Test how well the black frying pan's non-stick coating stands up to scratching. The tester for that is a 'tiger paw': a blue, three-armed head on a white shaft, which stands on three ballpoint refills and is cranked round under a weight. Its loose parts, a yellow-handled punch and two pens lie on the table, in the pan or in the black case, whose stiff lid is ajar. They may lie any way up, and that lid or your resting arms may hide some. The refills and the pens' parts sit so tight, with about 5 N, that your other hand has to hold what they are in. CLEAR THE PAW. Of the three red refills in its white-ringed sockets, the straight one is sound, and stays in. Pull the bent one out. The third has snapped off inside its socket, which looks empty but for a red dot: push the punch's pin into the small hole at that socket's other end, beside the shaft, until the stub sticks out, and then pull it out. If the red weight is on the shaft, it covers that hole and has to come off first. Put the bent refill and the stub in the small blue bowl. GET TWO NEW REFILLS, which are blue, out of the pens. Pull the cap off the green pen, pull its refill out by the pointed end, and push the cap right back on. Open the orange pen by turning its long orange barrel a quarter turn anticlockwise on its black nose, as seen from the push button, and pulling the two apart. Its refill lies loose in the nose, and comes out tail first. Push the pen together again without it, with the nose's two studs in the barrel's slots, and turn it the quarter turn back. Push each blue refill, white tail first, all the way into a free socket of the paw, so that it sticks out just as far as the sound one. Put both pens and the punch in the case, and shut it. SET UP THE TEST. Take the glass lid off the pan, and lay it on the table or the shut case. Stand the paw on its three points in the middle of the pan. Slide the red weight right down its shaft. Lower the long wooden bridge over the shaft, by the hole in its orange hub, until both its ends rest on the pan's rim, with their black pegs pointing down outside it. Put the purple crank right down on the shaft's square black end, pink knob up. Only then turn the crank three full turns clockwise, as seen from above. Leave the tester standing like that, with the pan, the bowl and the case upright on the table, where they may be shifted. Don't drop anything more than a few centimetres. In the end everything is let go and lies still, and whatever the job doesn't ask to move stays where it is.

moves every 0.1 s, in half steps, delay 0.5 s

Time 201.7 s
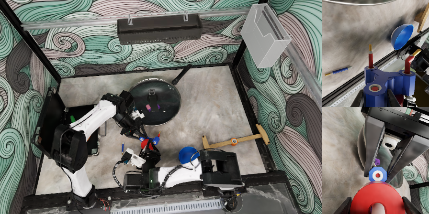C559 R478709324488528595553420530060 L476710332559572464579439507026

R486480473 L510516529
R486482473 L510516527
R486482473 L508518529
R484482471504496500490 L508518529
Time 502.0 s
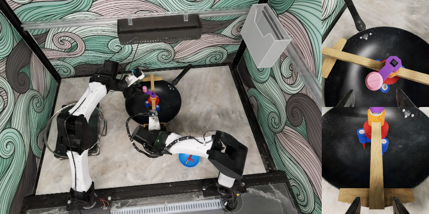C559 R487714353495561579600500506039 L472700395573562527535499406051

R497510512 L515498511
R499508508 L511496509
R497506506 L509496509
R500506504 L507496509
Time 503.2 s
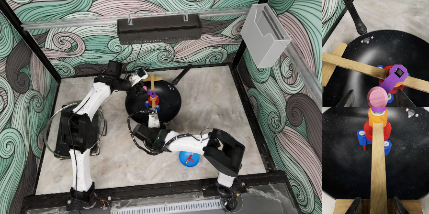C559 R487717356495562578600500507039 L475701397574561528535501406051

R500498500502500500462 L498500498500500500460
R500498500502500500483 L500500498500500500468
R500498500502500500484 L498502500500500500480
R500498500502500500484 L498500500500500500480
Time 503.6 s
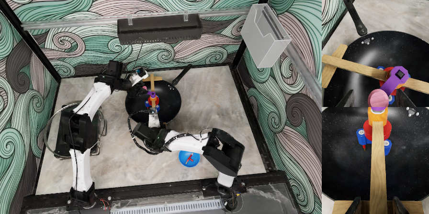C559 R487717356495562578600500507039 L475701397574561529535502406051

L498502500500500500480
hold
hold
hold
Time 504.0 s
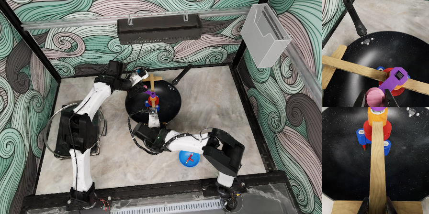C559 R487717356494562578600500507018 L476701397574561529535501406022

hold
R500502500 L517502515
R500504500 L533502533
R502504500 L555500539
R502504500 L570500532
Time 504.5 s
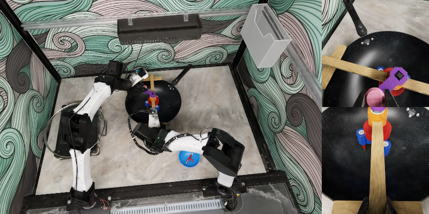C559 R487717357494562579600500507018 L476701397574561529535501406022

R502504498 L572502508
R502504498 L573504494496496502490
R502504498 L567504474496496502490
R502506498 L566504459
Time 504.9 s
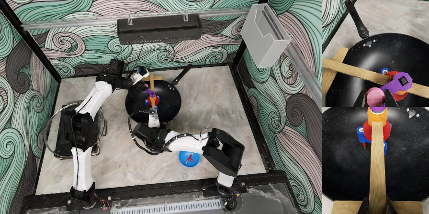C559 R487717357494561579600501507018 L480701402574560529534503406022

R500504498 L553506438
R500506498 L541506425
R500504498 L522508412494500501490
R500504498 L504508404492500501490
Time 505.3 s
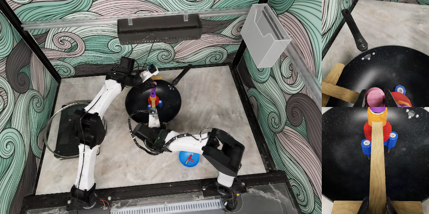C559 R487717357495561579600501506018 L491700402574561529534503406021

R500504498 L473508411490500503490
R500504498 L452508424490500503490
R500504498 L432510446492498505490
R500504498 L425508459492500503490
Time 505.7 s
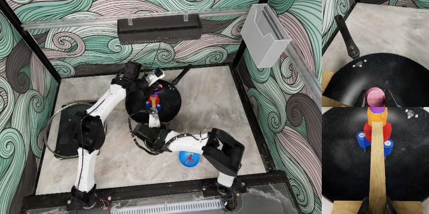C559 R487717357495560579600501506018 L497700393575558532535505407021

R500504498 L415508483492500505490
R500504498 L409508502494500505490
R502504498 L413508527495498508490
R504504498 L414508547497494510490
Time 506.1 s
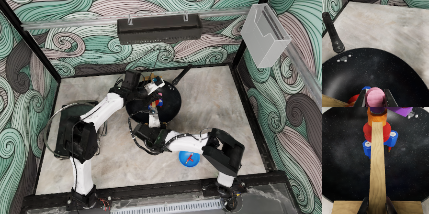C559 R487717357495561579600501506018 L493701383575559530535504406021

R504504498 L427508574501492512490
R506504499 L446508596505492510490
R504504498 L470508610511490509490
R497504492 L495506610513492509490
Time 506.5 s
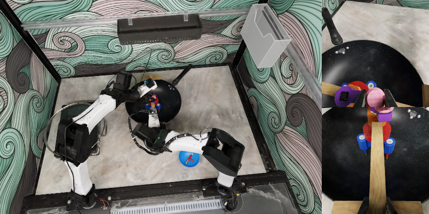C559 R486717357493561579600501508018 L484700381578558524531498405021

R493504489 L531504579509496507490
R493504491 L552502553504498504490
R495504494 L562504525
R496504496 L569504512
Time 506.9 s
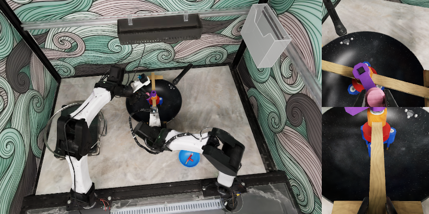C559 R488717358496560580600501504018 L477700394575560526534498406021

R494504496 L573504488
R496504496 L575506470
R496502496 L567506448
R496502498 L556508429
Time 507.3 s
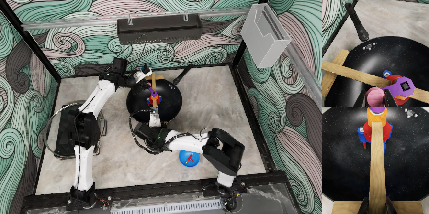C559 R488717358496560580600501505018 L484700403574560529535502406021

R496502498 L533508415494500503490
L516508405492502503490
L488510407490502503490
L463508415490500505490
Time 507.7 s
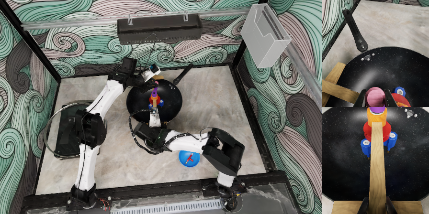C559 R488717358496560580600500505018 L494700401574559531536504407021

L442508433492498505490
L430508446492498505490
L418508469494498505490
L409506486494500505490
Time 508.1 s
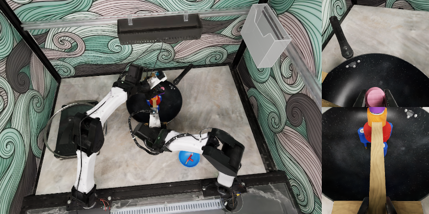C559 R488717357496560580600500505018 L498700390575558530534504406021

L409508510496500506490
L409506528497498508490
L419506555499494510490
L431506576501492510490
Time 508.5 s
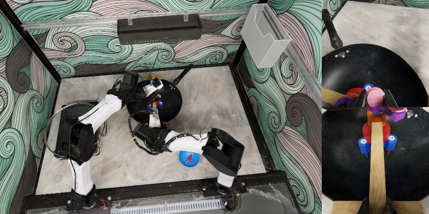C559 R487717357495560580600500505018 L490701381576559528534502406021

L464506589505494508490
L492506594509498507490
L523506580508500505490
L541504558
